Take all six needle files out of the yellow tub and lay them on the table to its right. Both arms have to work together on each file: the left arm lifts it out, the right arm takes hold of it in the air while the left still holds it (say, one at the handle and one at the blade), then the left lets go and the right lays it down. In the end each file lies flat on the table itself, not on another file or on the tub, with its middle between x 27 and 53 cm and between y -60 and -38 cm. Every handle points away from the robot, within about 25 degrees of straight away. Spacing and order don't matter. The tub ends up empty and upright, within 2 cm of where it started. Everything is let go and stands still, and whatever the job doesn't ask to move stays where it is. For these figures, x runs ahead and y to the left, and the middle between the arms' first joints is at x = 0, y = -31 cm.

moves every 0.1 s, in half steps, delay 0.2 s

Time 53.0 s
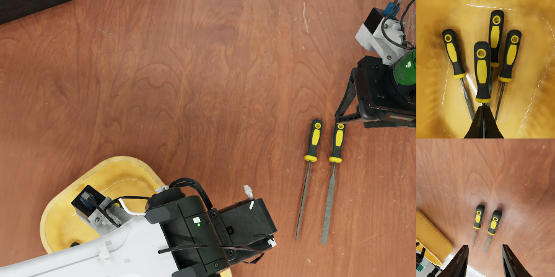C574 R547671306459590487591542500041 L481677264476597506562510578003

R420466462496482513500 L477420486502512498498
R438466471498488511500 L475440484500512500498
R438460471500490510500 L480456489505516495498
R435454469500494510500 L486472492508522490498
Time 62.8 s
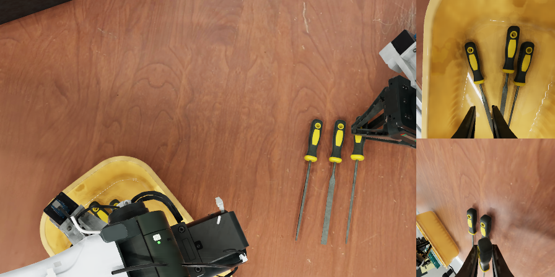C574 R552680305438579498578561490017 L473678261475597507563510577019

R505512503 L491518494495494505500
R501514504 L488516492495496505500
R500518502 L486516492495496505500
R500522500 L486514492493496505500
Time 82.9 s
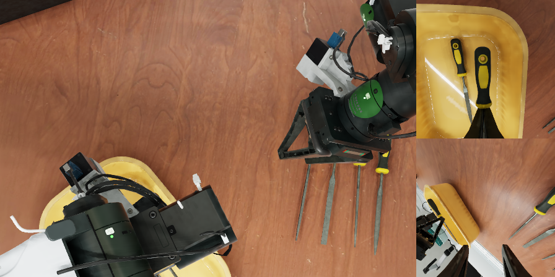C574 R525664292442578477580560503041 L480670272498596526580486559003

R413450490513494492500 L514448499511530472498
R411452490513494494500 L521458502513532469498
R417456493513494494500 L521468504513532471498
R419466492511496494500 L525472506515532469498
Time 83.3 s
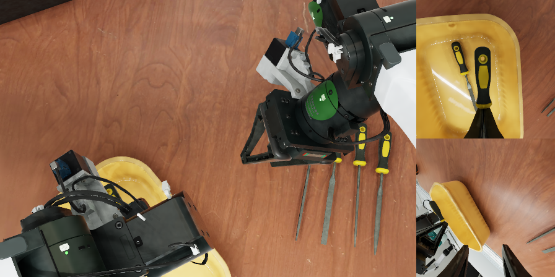C574 R511659290444580476580559508041 L478665270507596529585479548003

R417476493509496492500 L530470507514534467498
R417488489504498491500 L530470507516534465498
R415496489504498491500 L532468508517536462498
R419498488504500491500 L536466508517538462498
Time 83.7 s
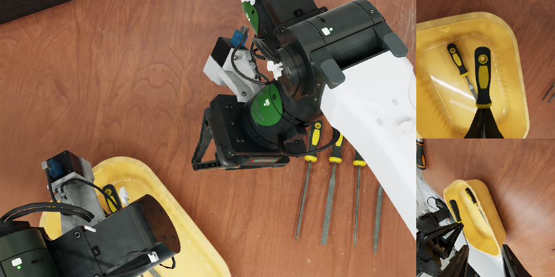C574 R497655287446580476580558515041 L476666269517594529589473536003

R436494493505502493500 L538464509518534464498
R447494498505504493500 L540462509516530467498
R458494502505506495500 L538462509516528467498
R464504503507506495500 L536462510515522471498
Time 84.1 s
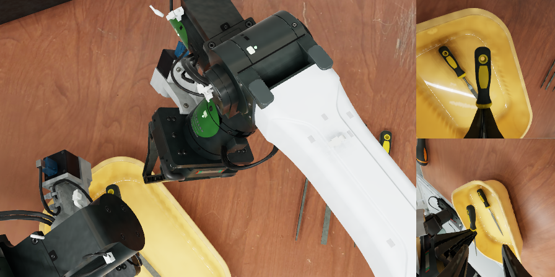C574 R486656284447581474580557517041 L476667268530591529590463522003

R469514499507506495500 L534460510514516475498
R476516500507504495500 L536460510512512477498
R480520504507504495500 L532462510513508479498
R483514507508504497500 L530462511511506480498
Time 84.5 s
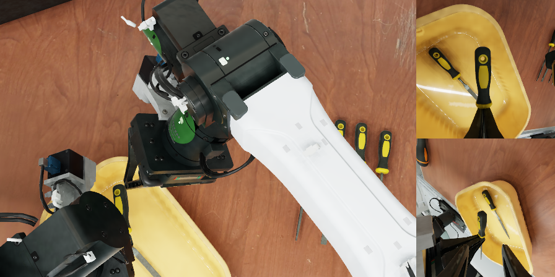C574 R481658282449581473581556515041 L477667268536589528590459516003

R483516507508504497500 L528464511511506482498
R483518505508502497500 L524468510509504484498
R482518503508502497500 L518476509506502489498
R482518503508502497500 L511484506505502493498
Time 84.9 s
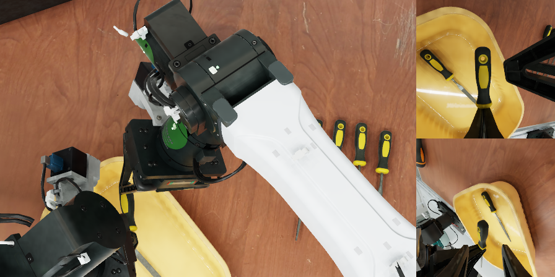C574 R480660282448582474582556514041 L479664269541586530588454512003

R485514505508502497500 L507490503
R487508506510502498500 L505492503
R489504508510502498500 L502496502
R493502507508502497500
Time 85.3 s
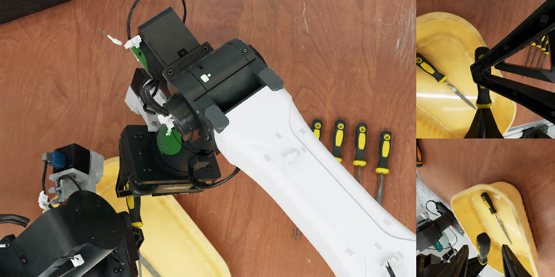C574 R479662281448582474582556514041 L481662270544585531587451511003

R491494508510502498500
R491494508510502498500
R491494508508502499500
R495492505506500499500
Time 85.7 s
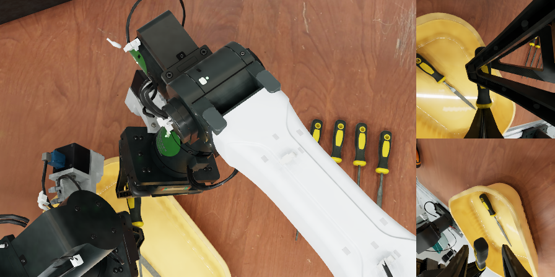C574 R478663282449582475582555514041 L481662270544585531587451511003

R499492504
R499490504
R499490504
R498492502
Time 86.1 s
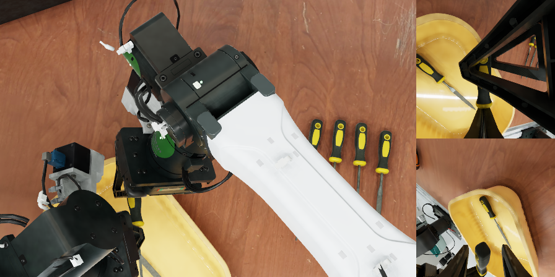C574 R478663282450583476583554515041 L481662270544584531587451511003

R500496500
hold
R502500498
R502500498
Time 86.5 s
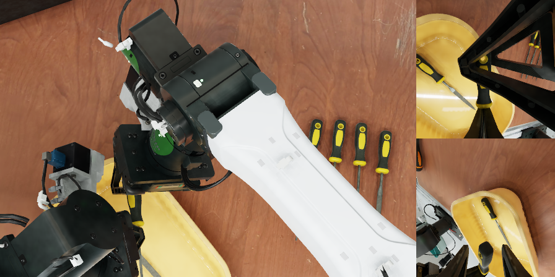C574 R478662283449583477582554516041 L481662270544584531586451511003

hold
hold
hold
R502500500500500500460
R502498500500500502460
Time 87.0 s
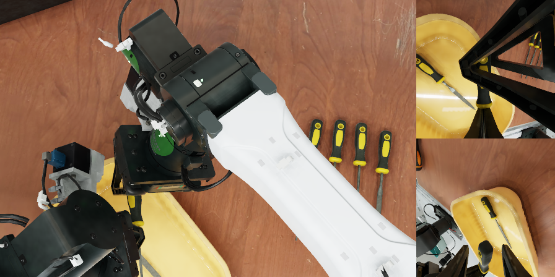C574 R478662282450583477583554516041 L481662270544584531586451511003

R502498500500500502481
R502498500500500500484
R502498500500500500484
R502498500500500502484
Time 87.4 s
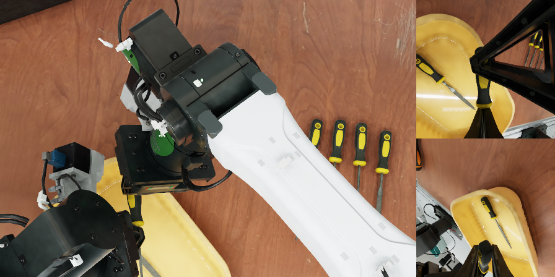C574 R478662282450583477583554516017 L481662270544584531587451511003

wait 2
L500500500500500500515
L500500500500500500515
L500500502500500500511
R498492502
R498490502
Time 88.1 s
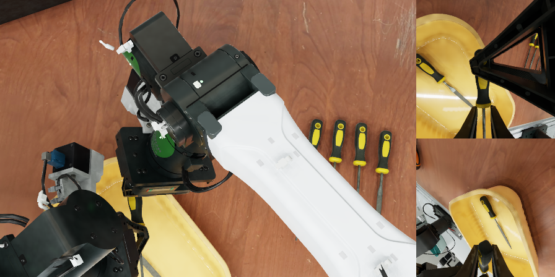C574 R478663282450583476583554515017 L481662270544584531587451511016

R498490502
R498492502 L497492496
R498494502 L493484493
R507498503 L486478490
R517500505500502498490 L481472487
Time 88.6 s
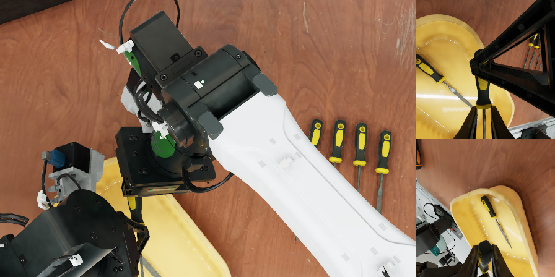C574 R478662282449583477582555516017 L481661270544584531587451511016

R542502509500506498490 L482480489495490505500
R566502514499510496490 L484494491492484512500
R583502521499512496490 L483506495487474519500
R586500527502512498490 L481514495486470523500
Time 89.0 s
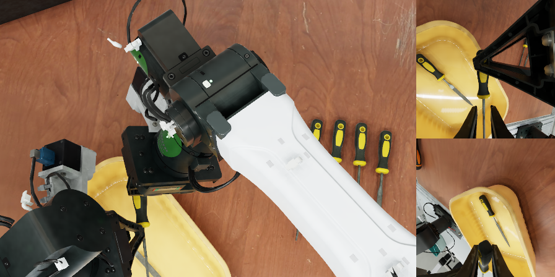C574 R483662282450583477583554514017 L480656270544584533586450513016

R584502523502510498490 L479516496484468525500
R582506517501508496490 L475514496486468525500
R582506517501506496490 L473514495486466525500
R586508517501506496490 L471514495486466525500
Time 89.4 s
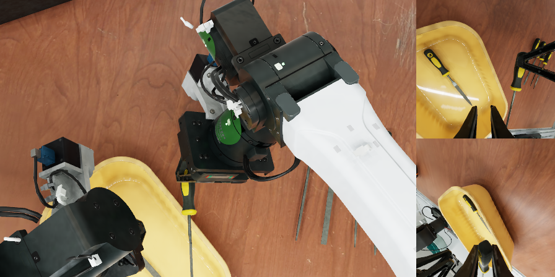C574 R497661286448584482584554507017 L480656270532589533587459527016

R563508511 L472514493487474521500
R566512506499504494490 L472514493487474521500
R570516507497504494490 L472514491488472523500
R585520507497506494490 L474514493486470525500
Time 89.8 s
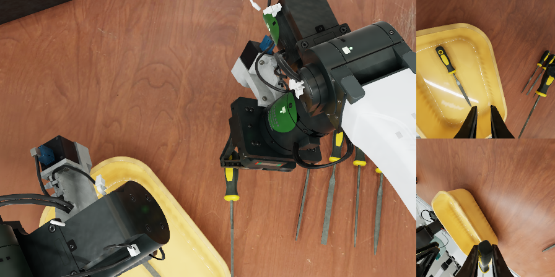C574 R509661291447584486584554504017 L479656272522592532585466540016

R569516508497506494490 L474514491490476522500
R570518504497506494490 L470522489490476522500
R570520505497504494490 L469532487488474525500
R580526504497504494490 L472538491487470527500
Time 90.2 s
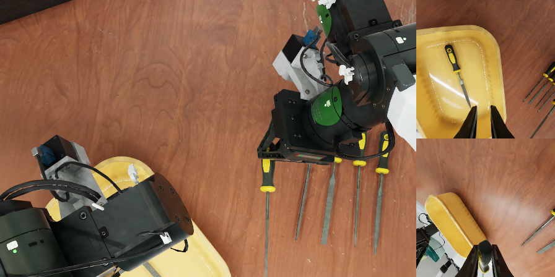C574 R520662293448584489585553501017 L479657272512595530582474551016

R568522504497504494490 L474532491488476523500
R570528504495504493490 L472542489490478522500
R570530504495504493490 L471554487490476522500
R578536504493504493490 L472570489488474525500
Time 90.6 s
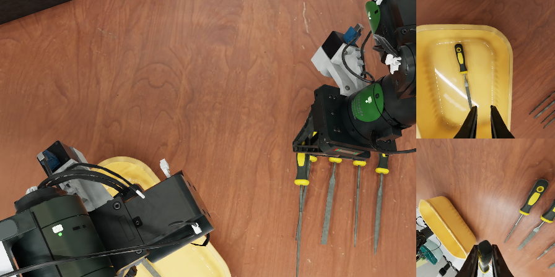C574 R531664296448585492585552498017 L478662272501596527577482561016

R567538500491504494490 L474562489490478522500
R571544499491504494490 L474564489493484518500
R571554497487504494490 L474568489495486515500
R579562498487506494490 L473580487495488515500
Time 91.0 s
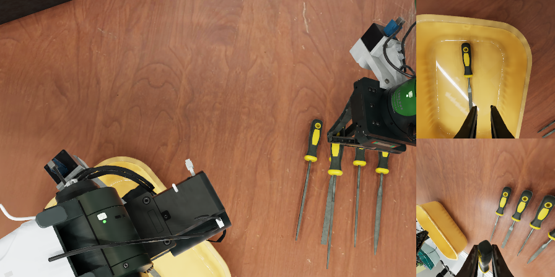C574 R542665299449586497586551496017 L478670273493597522572489569016

R566562496485506495490 L475568488494490513500
R569564498485504497490 L478548490496494511500
R569564500487504496490 L480532491498496509500
R572564503487502496490 L478528490498496509500
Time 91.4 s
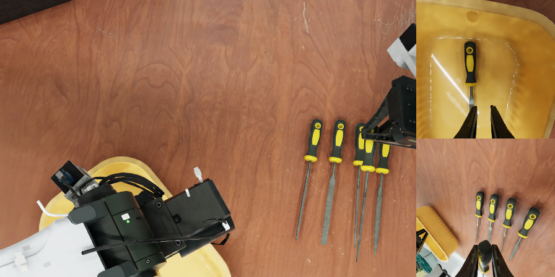C574 R554669300450587499586550492017 L477678272489597521569492572016

R564554505489504496490 L471530487496496511500
R552550505489502498490 L469526485494496513500
R539548501489500498490 L469520485494498513500
R533548500489500498490 L469518485494498513500
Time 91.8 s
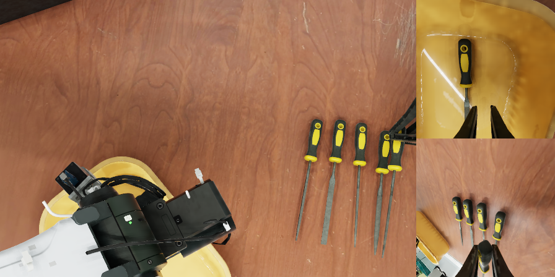C574 R564674302451587500586549488017 L478680273491597522569490572016

R528548497489500498490 L469518485494498513500
R526544497490500500490 L469518485494498513500
R518538499490500500490 L473514487496498513500
R512540498490500500490 L480508489496498509500
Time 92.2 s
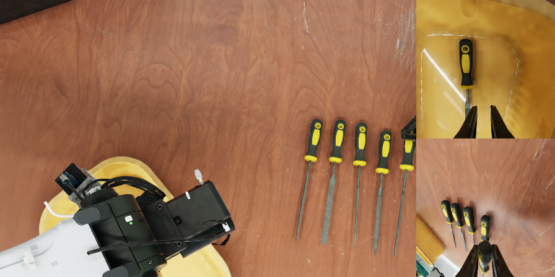C574 R568677302451587500587549488017 L477681272489597521569492572016

R507542495490500500490 L484504493497498507500
R507546493490500500490 L489502494
R506548491490500500490 L493500497
R506550487488500500490
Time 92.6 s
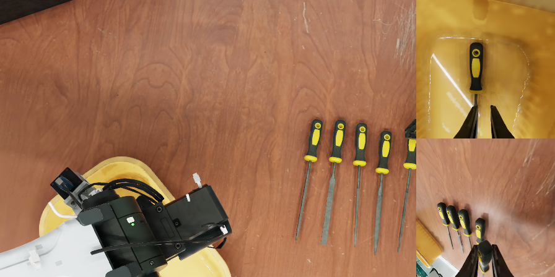C574 R569678304451587501587549489017 L475682271486597519568495573016

R503548485486500501490
R503544485486500501490
R503542483484500501490
R503540483484500501490
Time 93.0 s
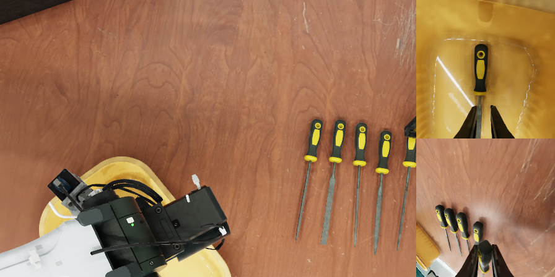C574 R569680304451587501587548490017 L474682271485597519568496573016

R503538483484500501490
R503536483486500501490
R503528485488500500490
R502514489492502499490
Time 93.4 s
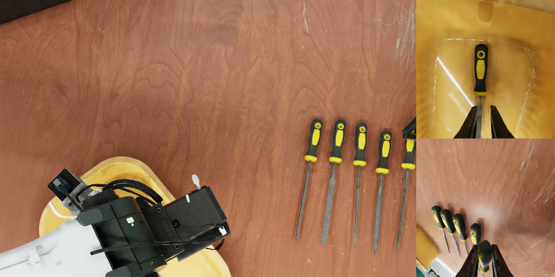C574 R569683303451587499587548488016 L474682271485597519568496573016

R501504492
R499500494
hold
hold
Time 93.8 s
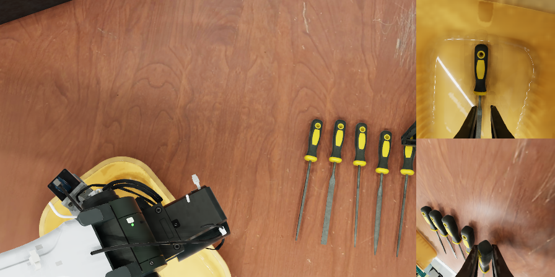C574 R570685302451587496587548487016 L474682271485597519568496573016

hold
hold
hold
R500508498 L500506500500500502500
R499514496496500501490 L498512498499500504500
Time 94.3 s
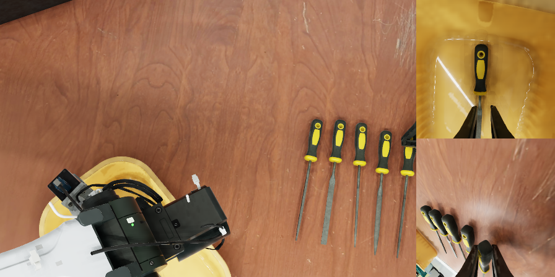C574 R570685302451587496587548486016 L474682271485597519568496573016

R499520494494500501490 L493520495496500509500
R499524496494500501490 L491524496496500509500
R499520496 L491526494494500511500
R500518498 L491526494494500511500
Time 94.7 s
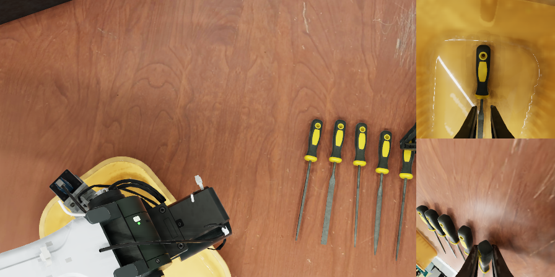C574 R569686301451587494586548485016 L473685270481597517568501573016

R502514498496498501514 L491524496496500509500
R504510497 L491518496495500507500
R508504497 L491518496497500505500
R516502497495498497491 L493518495
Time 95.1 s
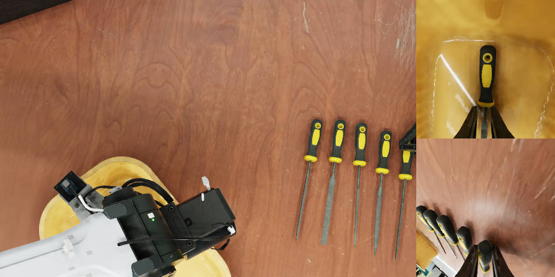C574 R569686301449586494585550485028 L473687270477596515568505573016

R524486498497498496491 L493518493
R529470501500498498494 L493518493
R521444506502496500500 L493518495497500505484
R511430506502492500500 L493518495497500505484
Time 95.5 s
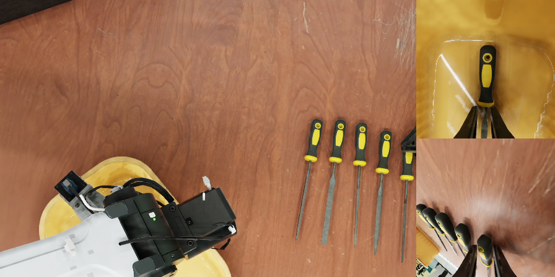C574 R571685300450586492586548482020 L473687270477596515568505573016

R487434498502488502500 L490514492496500503494
R467444488500486502500 L493508493498500500495
R441450480501484504522 L499484496502500491495
R422442484505480503522 L508460501507502482495
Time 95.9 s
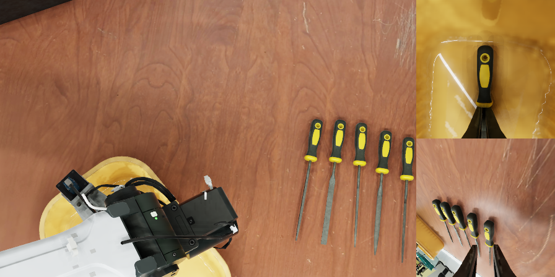C574 R573677301450586491586548483020 L473687270477596516568505573006

R433444492509484502512 L508460501507502482495
R431442490509488504500 L513444504509506480495
R429446489507490505500 L509440502507510482495
R418446486507492505500 L506434501507512482495
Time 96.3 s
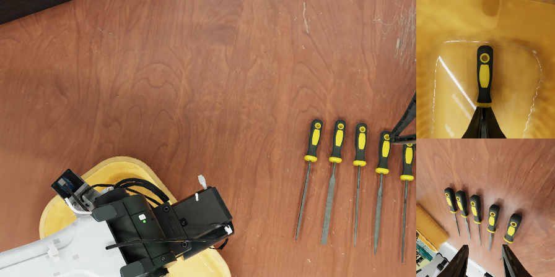C574 R562673299451586486587549492041 L474683271482597519568498573006

R406444487507490507500 L504430499507518482495
R400444486507492507500 L504432497507522482495
R402444489510494508500 L504434497507526484495
R425454491509496506500 L501448496506522487495
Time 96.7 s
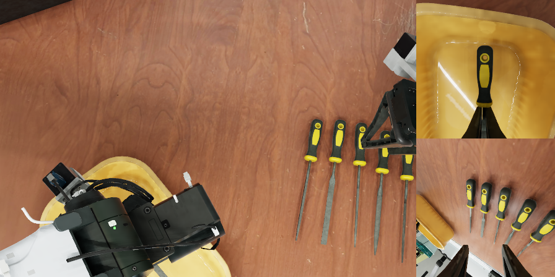C574 R550669297451586483587549496041 L475675272491597523572490568006

R426454495509496506500 L501454496506524487495
R422454498512496508500 L501456496505524485495
R410450496512494508500 L501452494507528484495
R421450500514496508500 L501462494505524485495
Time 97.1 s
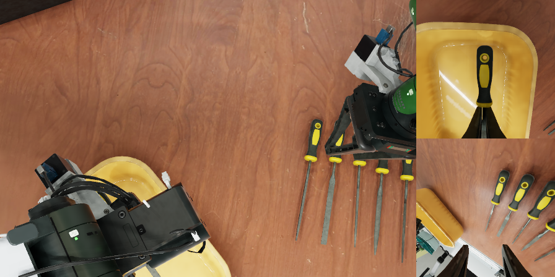C574 R539666294451585480587549498041 L475668272499596527578483560006

R421448500514496510500 L501474494505524485495
R418446505516496509500 L501484494505524485495
R407444505516494511500 L505486495507528480495
R416446505516494511500 L512482500507524480495
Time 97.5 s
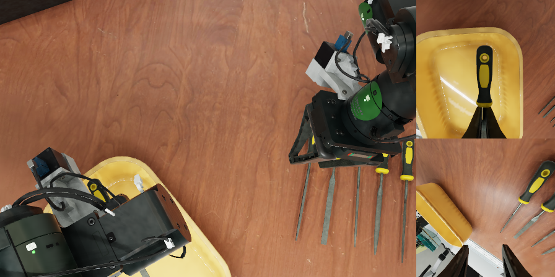C574 R528664291452585477587549500041 L474664271506595529583479551006

R415450503514496512500 L516482501508526478495
R415454501514496510500 L518484501510526476495
R405454501514494510500 L516486499510530476495
R415460503512494510500 L518484501510524476495
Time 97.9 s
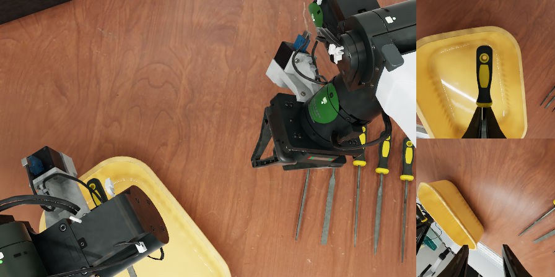C574 R516661289452585477586550505041 L473664270514594530587474542006

R415468501510494510500 L523482504512526475495
R415482501506496509500 L525482504511528474495
R404490497504496509500 L523482502511530474495
R416490497504494509500 L523480504512526475495
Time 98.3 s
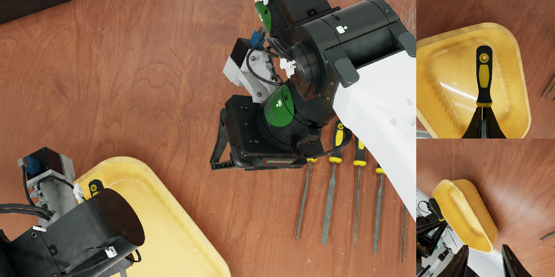C574 R504656288451585478585552510041 L472664270522593530589468533006

R414488497506496509500 L525480502512526475495
R413486500506498509500 L525480504511528474495
R402486500506498509500 L525480502513528473495
R401492494506496509500 L525478504514524475495
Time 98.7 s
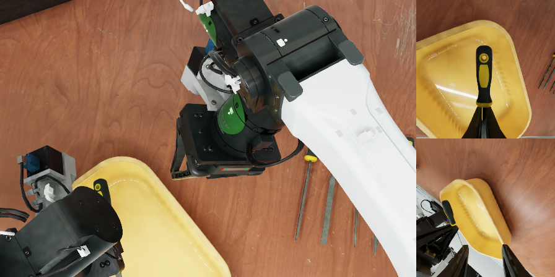C574 R493656285452584476585552512041 L472665269530591530590462523005

R413496493505498507500 L527476503512522477495
R436498497503500508500 L527474505511516480495
R450504503505502507500 L523476506509512482495
R459510508507502507500 L523478504509510482495
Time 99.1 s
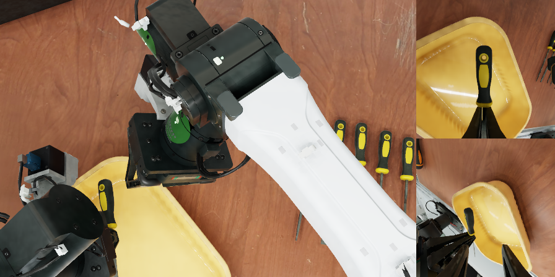C574 R481657282452584475584552514041 L473665269537588529589458516005

R460512505507500507500 L519478505507508484495
R464518503505500507500 L517480505508506486495
R468518504505498505500 L513486504504504491495
R470516505505498505500 L509494502
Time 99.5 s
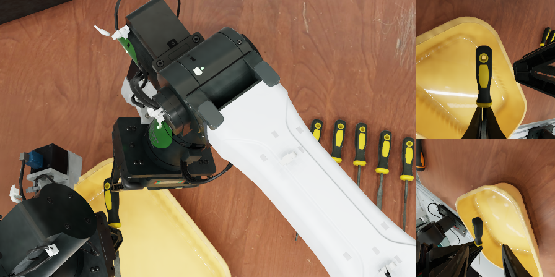C574 R477658282451584476584553513041 L474663269542586529587453511005

R470512505507498507500
R470512503507498507500
R472512503507498507500
R474504505509498506500
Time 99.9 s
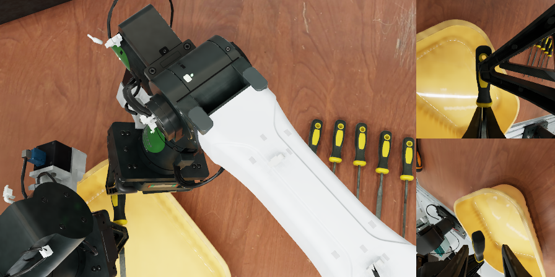C574 R476662282451584475584553512041 L476662270545584530586450510005

R477498506509498506500
R479494508509498506500
R481492508509498506500
R483492507507498507500
